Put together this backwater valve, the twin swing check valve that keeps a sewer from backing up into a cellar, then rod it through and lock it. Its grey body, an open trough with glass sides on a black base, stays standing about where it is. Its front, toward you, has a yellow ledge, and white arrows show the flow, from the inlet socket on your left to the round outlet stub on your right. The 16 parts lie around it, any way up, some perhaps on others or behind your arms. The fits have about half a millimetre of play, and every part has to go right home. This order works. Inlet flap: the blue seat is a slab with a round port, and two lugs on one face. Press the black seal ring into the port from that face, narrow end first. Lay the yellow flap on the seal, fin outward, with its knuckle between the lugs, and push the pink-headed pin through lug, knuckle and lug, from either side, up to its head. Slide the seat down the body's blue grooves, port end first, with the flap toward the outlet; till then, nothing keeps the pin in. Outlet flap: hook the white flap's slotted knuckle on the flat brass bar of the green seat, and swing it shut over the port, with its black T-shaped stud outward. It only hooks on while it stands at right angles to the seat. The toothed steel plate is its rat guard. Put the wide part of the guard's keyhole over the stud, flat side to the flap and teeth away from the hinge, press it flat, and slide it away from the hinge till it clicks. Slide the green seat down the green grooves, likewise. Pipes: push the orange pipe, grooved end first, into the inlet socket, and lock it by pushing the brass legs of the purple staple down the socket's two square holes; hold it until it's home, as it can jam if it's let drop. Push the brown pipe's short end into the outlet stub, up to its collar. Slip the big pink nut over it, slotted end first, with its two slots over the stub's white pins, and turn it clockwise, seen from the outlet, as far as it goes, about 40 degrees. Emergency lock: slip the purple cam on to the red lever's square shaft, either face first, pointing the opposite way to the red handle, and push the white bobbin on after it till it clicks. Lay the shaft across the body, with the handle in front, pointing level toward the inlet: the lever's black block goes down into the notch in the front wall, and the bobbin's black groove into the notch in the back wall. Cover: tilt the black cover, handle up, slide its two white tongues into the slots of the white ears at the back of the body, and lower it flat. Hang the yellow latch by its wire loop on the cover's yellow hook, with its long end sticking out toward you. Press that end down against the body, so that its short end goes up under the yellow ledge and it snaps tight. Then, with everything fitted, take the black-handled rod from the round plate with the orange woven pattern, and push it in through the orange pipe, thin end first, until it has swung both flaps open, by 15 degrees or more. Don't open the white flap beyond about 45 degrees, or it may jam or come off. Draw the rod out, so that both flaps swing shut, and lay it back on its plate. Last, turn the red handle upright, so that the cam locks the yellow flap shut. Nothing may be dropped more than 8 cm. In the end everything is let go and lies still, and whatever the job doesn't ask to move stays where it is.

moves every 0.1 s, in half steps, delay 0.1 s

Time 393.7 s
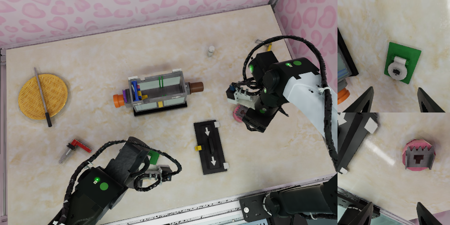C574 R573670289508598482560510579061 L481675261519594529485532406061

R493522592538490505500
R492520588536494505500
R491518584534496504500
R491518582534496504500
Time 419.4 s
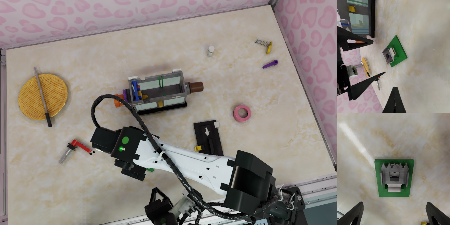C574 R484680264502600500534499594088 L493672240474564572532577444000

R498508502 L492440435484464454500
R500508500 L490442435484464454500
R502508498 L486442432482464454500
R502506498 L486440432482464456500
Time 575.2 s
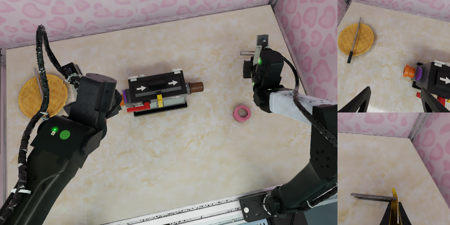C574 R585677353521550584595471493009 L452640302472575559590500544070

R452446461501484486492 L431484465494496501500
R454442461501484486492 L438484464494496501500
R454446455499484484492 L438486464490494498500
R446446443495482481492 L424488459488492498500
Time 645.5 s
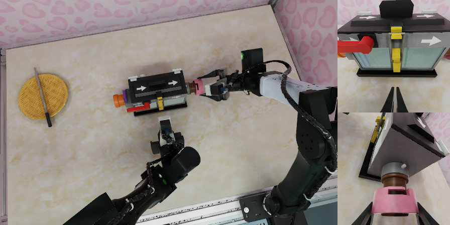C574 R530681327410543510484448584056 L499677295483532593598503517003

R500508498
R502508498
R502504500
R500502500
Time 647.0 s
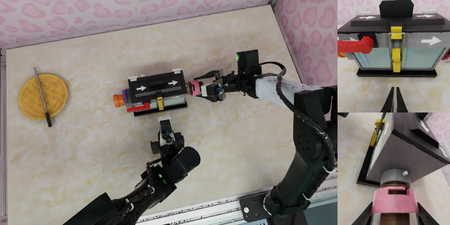C574 R527682326410542509485448584056 L499677295483532593598503517003

R500496500501508494490
R500496500501506494490
R502496500501506494490
R502496500501506494490
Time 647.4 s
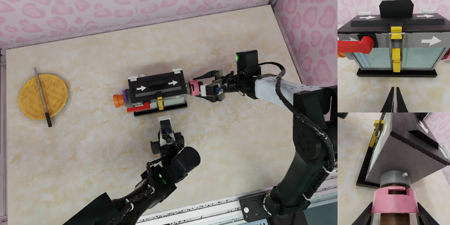C574 R526682326410542510486449585056 L499677295483532593598503517003

R502496500501506494490
R502496502
R502496502
hold
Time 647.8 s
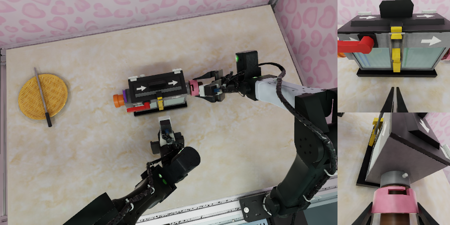C574 R526682326411545512486449585056 L499677295483532593598503517003

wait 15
R494498499502498500490
R490498498502496500490
R488498498
R484498497
R482498497502494502490
R480498498502494502490
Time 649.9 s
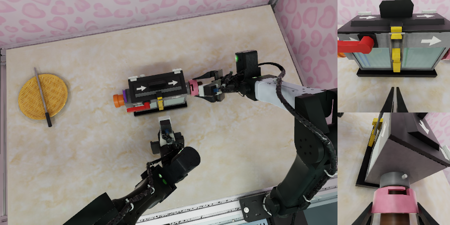C574 R526681326411545512486449585056 L499677295483532593598503517003

R484500499
R487498502
R489500502
R489500502
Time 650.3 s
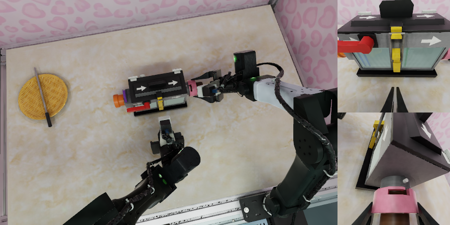C574 R525681325411545511485449584056 L499677295483532593598503517003

R489500502
R491500502
R491500502
R494502501
R494502501
R496502501
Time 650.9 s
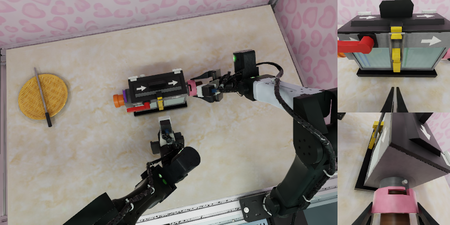C574 R524681325411545511485448584056 L499677295483532593598503517003

R496500501
hold
hold
hold
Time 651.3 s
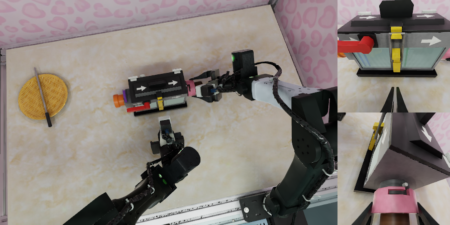C574 R523681325411544510484449584056 L499677295483532593598503517003

hold
R496500499
R490500498499500504490
R490500498
R486500497500502502490
R487500495500504500490
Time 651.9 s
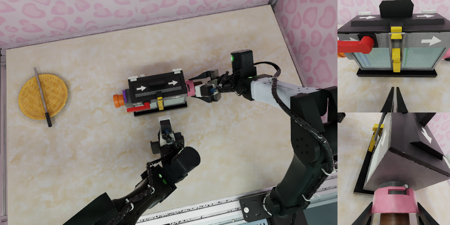C574 R523681325410543510484449585056 L499677295483532593598503517003

R486500497502504498490
R486500497503504496490
R492500499503504496490
R500500502
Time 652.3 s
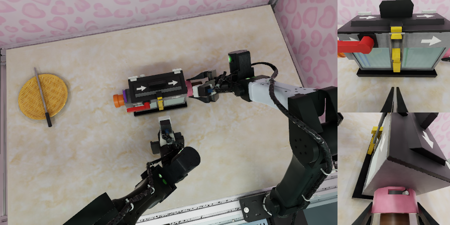C574 R521681325410543509485450585056 L499677295483532593598503517003

hold
hold
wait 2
R500500502493502497490
R500502500478498496490
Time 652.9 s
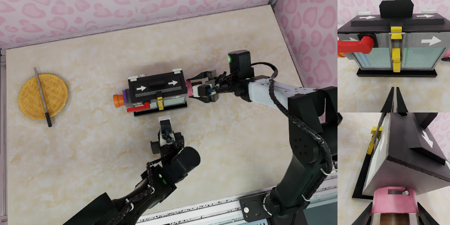C574 R521681325410543510485450585056 L499677295483532593598503517003

R500502500469498494490
R498502500463498493490
R500502500464498495490
R500502500464500495490
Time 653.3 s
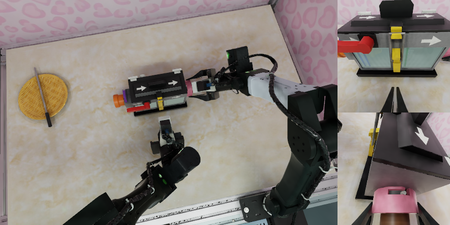C574 R521681325412547503484462591056 L499677295483532593598503517003

R498500500464500495490
R498500498462500495490
R498502498462500495490
R498502498462500497490
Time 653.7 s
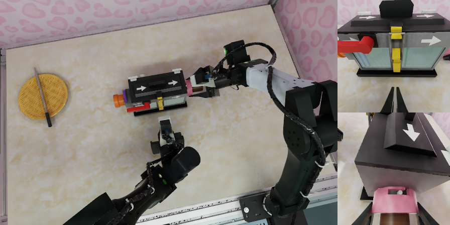C574 R521681324414550495483479596056 L499677295483532593598503517003

R498500498460500497490
R498500498460500497490
R498500498460500497490
R498500498460500497490
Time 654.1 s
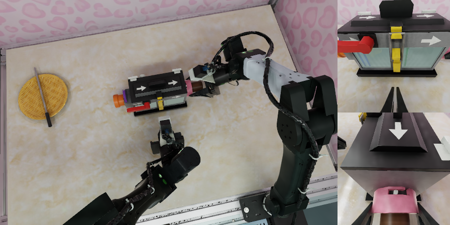C574 R521681324415551486482496598056 L499677295483532593598503517003

R499500496466500498490
R501500494470500498490
R501500492474500499490
R501502492474500499490
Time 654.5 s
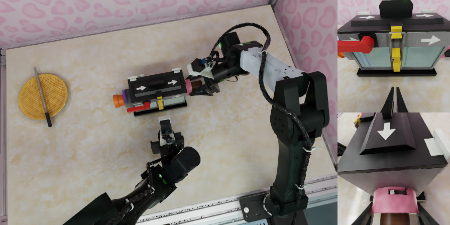C574 R521681325417551479482510598056 L499677295483532593598503517003

R501500492480500500490
R501500492486500501490
R501500494489500502490
R501502494489500502490
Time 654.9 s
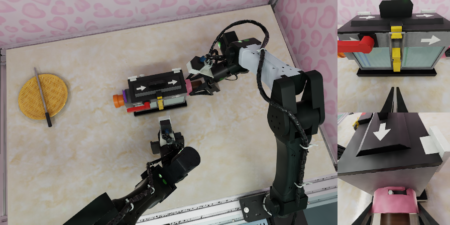C574 R521681324417551477482516597056 L499677295483532593598503517003

R501500494489500502490
R501502494491502502490
R499500494491502502490
R499502494493502503490
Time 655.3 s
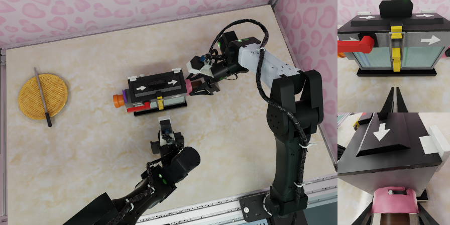C574 R521681324417551476482517597056 L499677295483532593598503517003

R499502496493502503490
R501500496493502503490
R501502496493502503490
R501500496493502503490
R501500496494502501490
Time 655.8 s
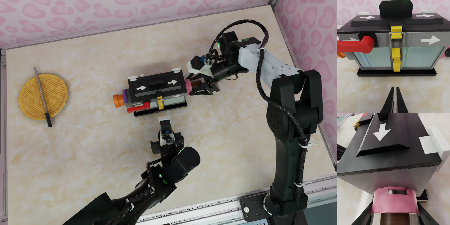C574 R521681324417550476482517597056 L499677295483532593598503517003

R501500496
R501500496
R501500496
R501500496
R500500498498500500490
R500500500500500500490
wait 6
R500500500500500500523
R500500500500500500523
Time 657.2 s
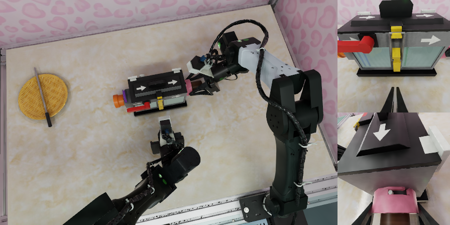C574 R521681324417549475482518597059 L499677295483532593598503517003

R502502500504498499515
R504504503511496496500
R506504503511494496500
R506504503511494496500
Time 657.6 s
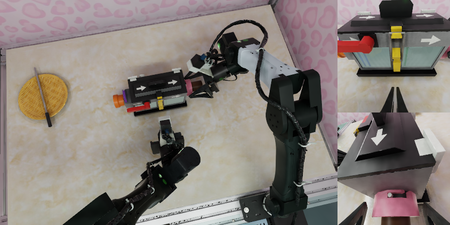C574 R520681324415547475483521596077 L499677295483532593598503517003

R506504503511496496500
R504504503507496495500
R504504503505498495500
R504504503505498495500
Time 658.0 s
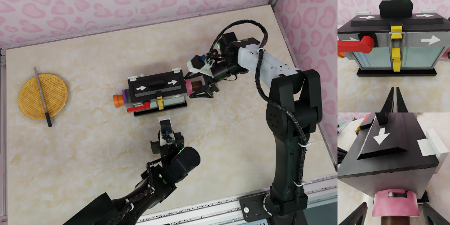C574 R520681324416547475482518597077 L499677295483532593598503517003

R504502501
hold
hold
hold
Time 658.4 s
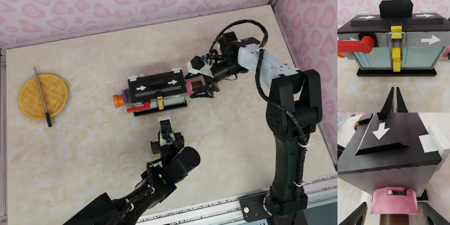C574 R521682324417549475481517597077 L499677295483532593598503517003

hold
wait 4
R506492503
R511490504
R519486506
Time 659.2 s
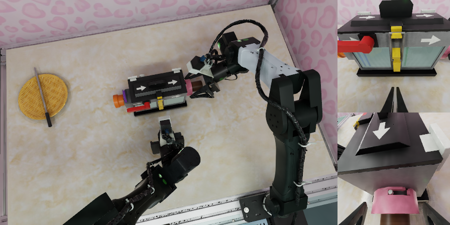C574 R521682324417550475481518597077 L499677295483532593598503517003

R525486507
R535482509
R537484509
R534488504
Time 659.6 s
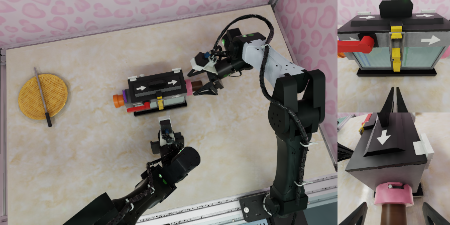C574 R523679326417550476481516597077 L499677295483532593598503517003

R529496499
R520506493494498499500
R517510495492498499500
R517512497492500499500
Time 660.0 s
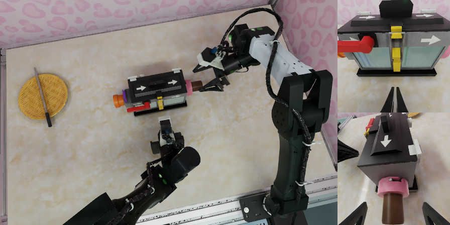C574 R528674327416549476481514597077 L499677295483532593598503517003

R520510500494500499500
R523508498494500499500
R522506500
R514510499
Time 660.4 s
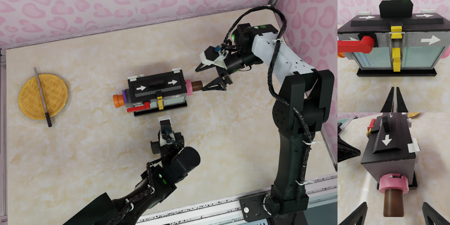C574 R530673328416549476481515597077 L499677295483532593598503517003

R509514496494500499500
R505518493494500499500
R505518495494500499500
R505518495494500499500
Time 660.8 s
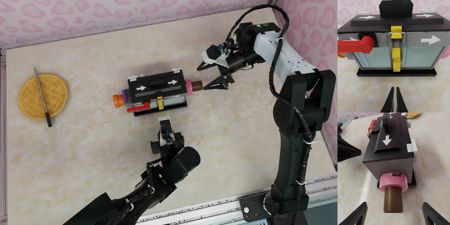C574 R531672328416549476481515597077 L499677295483532593598503517003

R505518495494500499500
R505516495494500497500
R505512495
R503508496
R501504496
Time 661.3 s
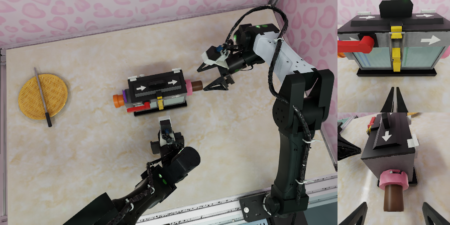C574 R531674328417549476481516597077 L499677295483532593598503517003

R501504496
R501504496
hold
hold
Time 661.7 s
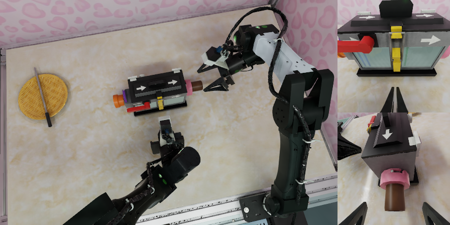C574 R532675328417550475481517597077 L499677295483532593598503517003

hold
hold
L474496487494496501526
L446494476488494500526
L421490465482492501514
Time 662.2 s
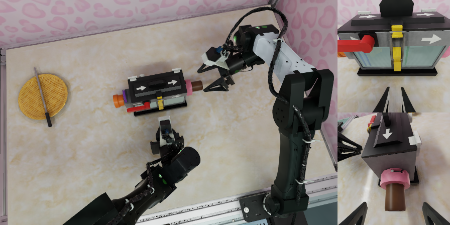C574 R532675328417550475481517597077 L499677295483533593598503517015

L440486475486494497500
L435490476484492499500
L431500469480494500500
L412504457475494503500
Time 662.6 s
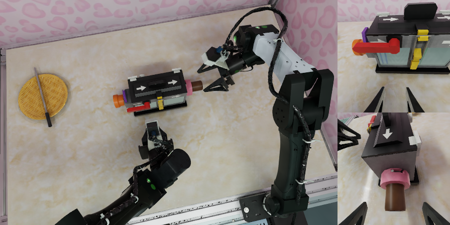C574 R532675327417550475481517597077 L489674290480539590598504520029

L406498456473492501500
L411498455473492501500
L411502453473492501500
L438512462477494502500
